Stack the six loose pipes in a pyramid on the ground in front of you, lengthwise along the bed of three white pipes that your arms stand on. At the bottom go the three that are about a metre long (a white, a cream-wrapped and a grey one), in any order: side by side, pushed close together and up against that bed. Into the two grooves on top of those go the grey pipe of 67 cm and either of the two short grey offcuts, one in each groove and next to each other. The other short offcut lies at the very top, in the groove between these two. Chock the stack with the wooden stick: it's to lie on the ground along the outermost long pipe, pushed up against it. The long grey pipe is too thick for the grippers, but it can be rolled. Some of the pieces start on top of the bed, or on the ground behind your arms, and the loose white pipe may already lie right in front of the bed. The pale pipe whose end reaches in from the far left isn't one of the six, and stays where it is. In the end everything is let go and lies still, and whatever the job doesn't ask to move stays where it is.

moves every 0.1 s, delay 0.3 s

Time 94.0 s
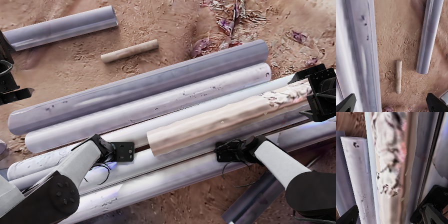C580 R594614283498599511530511405090 L409589293482593531473465590095

R499503498
R499503498
R499503498
R499503498
R499503498
R499502499
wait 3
R497508500500500500487
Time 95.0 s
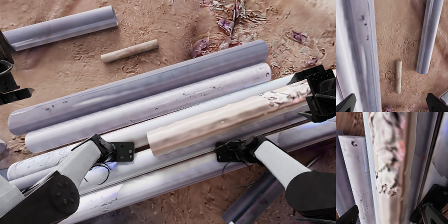C580 R594614282497599510530511405090 L409589293482593531473465590095

R494516500500501500487
R490528502501501500510
R489532506503501498517
R492533510505501497509
R498532514506502496500
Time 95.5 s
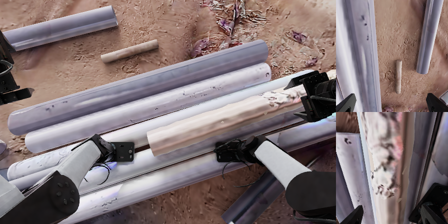C580 R592619280495600507529508405081 L409589293482593531473465590095

R504529516507502496500
R505527517507501496500
R505522516506501496500
R505518516505500496500
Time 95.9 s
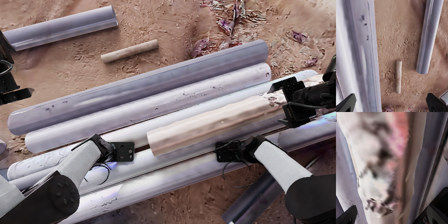C580 R587631279493600505529507405094 L409589293482593531473465590095

R504516512503500497500
R504515511503500497500
R504512509503500497500
R504509508503500497500
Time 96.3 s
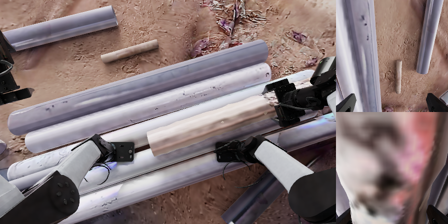C580 R588639281494600508528509405094 L409589293482593531473465590095

R504505508503500497500
R503504506502500497500
R502504506
R502504505
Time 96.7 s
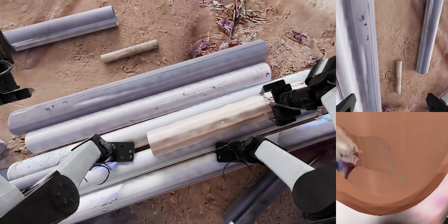C580 R588642282495599508528510404094 L409589293482593531473465590095

R502503505502499498480
R502503505502499499480
R502503504502499499484
R502503504502499499484
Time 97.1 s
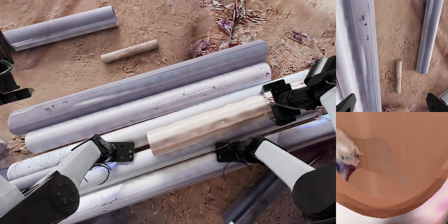C580 R588642283496600509528510404092 L409589293482593531473465590095

R501503505502499499484
R501503505
R501503505
R501500505
R501496505
R501486506
R502477507
R501463511
R500452515502499498490
R500444521504500497490
R500441525506500496490
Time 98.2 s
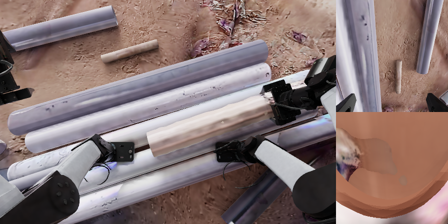C580 R588641282495600507528509404091 L409589293482593531473465590095

R500443522505500497490
R499446519504501497490
R499457514503501498490
R499466510503501498490
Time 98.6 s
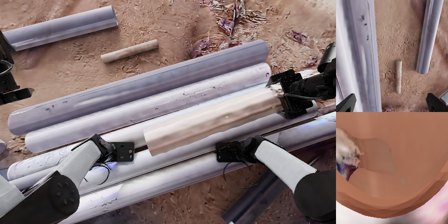C580 R587628286495600508529509405091 L409589293482593531473465590095

R500479507503501498490
R501487507503501497490
R502492509505500497490
R503494511506500496490
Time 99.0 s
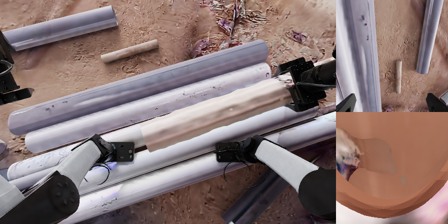C580 R586619289494600507529508405091 L409589293482593531473465590095

R504496511506500496490
R504495511506500496490
R504493510506499496490
R504491511506499496490
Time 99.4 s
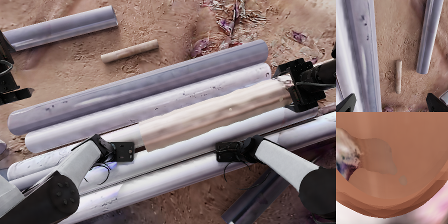C580 R585619289494600505528507404091 L409589293482593531473465590095

R504491511506499496490
R504491511506499496490
R504491510506499496490
R504491510506499496490
R504491510506499496490
R504491510506499496490
R504491510506499496490
R504491510506499496490
R503492509505500497490
R503492507504500498490
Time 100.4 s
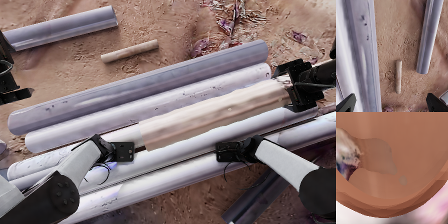C580 R586620289494600506528507404091 L409589293482593531473465590095

R503492505504500498490
R502492505504500498490
R502492505504500498490
R502492505504500498490
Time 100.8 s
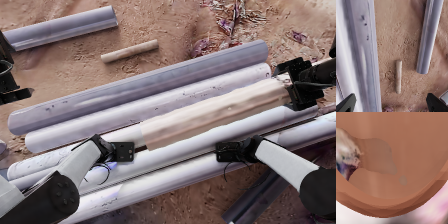C580 R586620290495600507529508405091 L409589293482593531473465590095

R502492505504500498490
R502492505504500498490
R502492505503500498490
R502493504
R502495503
R502497502
R501497502
R501497502
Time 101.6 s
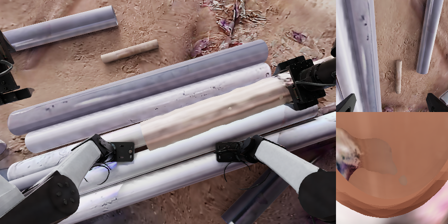C580 R586618291497600509529510405091 L409589293482593531473465590095

R501497502
R501497502
R501497502
R501498502
R501499501
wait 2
R498500502
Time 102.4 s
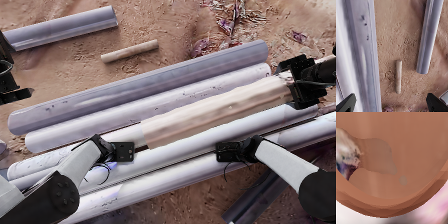C580 R586618291497599510529510405091 L409589293482593531473465590095

R495500505
R488500513501501501490
R482500519
R476502527
R473503532
R478504529501503501490
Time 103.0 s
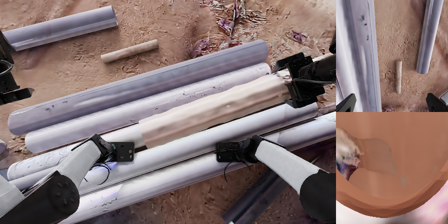C580 R584617293497599510530511405091 L409589293482593531473465590095

R478504530501505500490
R477503531501505500490
R475503533501505500490
R472504535502504501490
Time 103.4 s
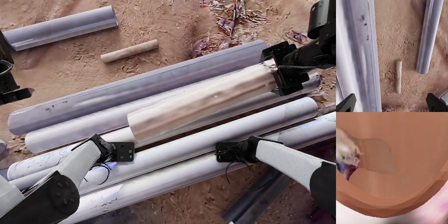C580 R575617301496599511532511406091 L409589293482593531473465590095

R471504534502504500490
R473504531501505500490
R470504530501504500490 L500500503
R469505528501504500490 L500501505
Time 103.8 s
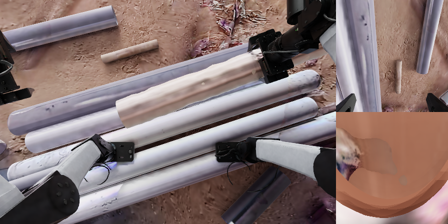C580 R566617311496599512531512406091 L409589293482593531473465590095

R469505526501504499490 L500501507
R467506524501504499490 L500501513500500499500
R465506522501504499490 L499501518
R466507521501504499490 L499500522501499499500
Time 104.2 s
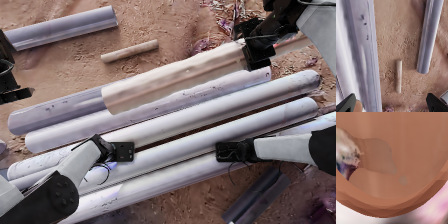C580 R555617320495599513530513406091 L409589293483594531473465590095

R464507520501504499490 L498498528502499499491
R463507519501504499490 L498497532502498499491
R463507518502504499490 L499498535502499499495
R463507518502504499490 L499500536502498499494
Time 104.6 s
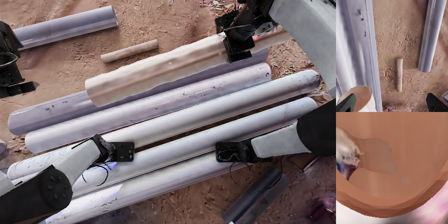C580 R542618326495599513530514406091 L411591298486595529474468591093

R463508517501504499490 L499500535502498499494
R463508518501504498490 L499499536502498499500
R463509516501504498490 L499499537502498498494
R464510514500503498490 L499500538502498498494
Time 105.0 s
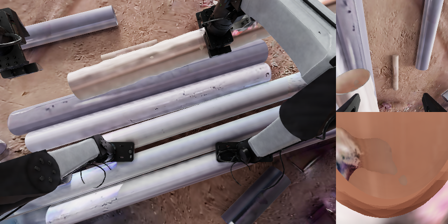C580 R529618331494599515529516406091 L412592308489595529474470592082

R467511511500503498490 L500501536502499498500
R467512510500503497490 L502502535501499497494
R466514509500503497490 L503503536501499497494
R468514508500503497490 L504503533501499496500
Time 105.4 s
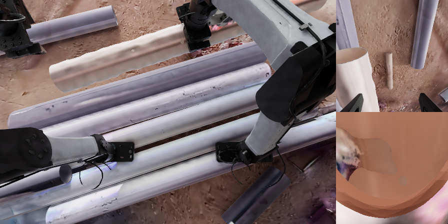C580 R514620337493598517528518406091 L412593319491595528473470592075

R467516507500503497490 L506507530500500496494
R467517505500503497490 L507510528499499496494
R472517504500503496490 L508510524499499496500
R472521503500502496490 L510515523498499496493
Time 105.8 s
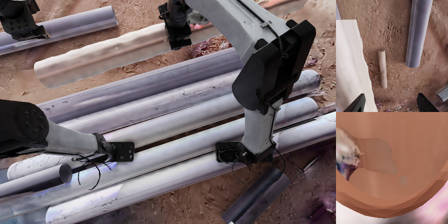C580 R501622340492598517528519406091 L413594330493596529473471592069

R472524502500502496490 L512519522497499496493
R482521502500502496490 L510516518498499497500
R485527502500503496490 L511519519497499497494
R488531501500503496490 L511522520497499497494
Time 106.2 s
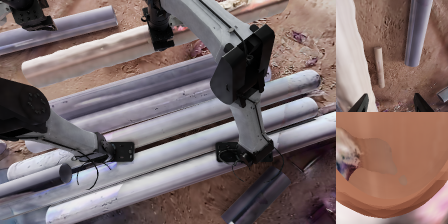C580 R488627341492598518528519406091 L416598337496596526472474592060

R492537503501503497490 L513526524496499496490
R494544503502502497490 L515530525496499496493
R499546502502501498490 L516530525496499496490
R502547502502501497490 L516529524496499496494
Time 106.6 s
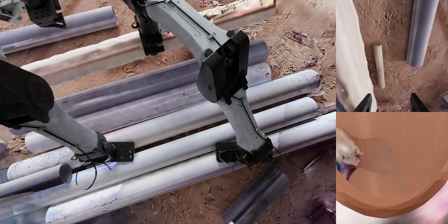C580 R482634341493598516527517405091 L419605342498598522472479594051

R503540503503501498490 L515528524496499496491
R501532505504501499490 L515527523496498496494
R500522506504501500490 L511520515497498497500
R501520505503500499490 L510517512497498497500
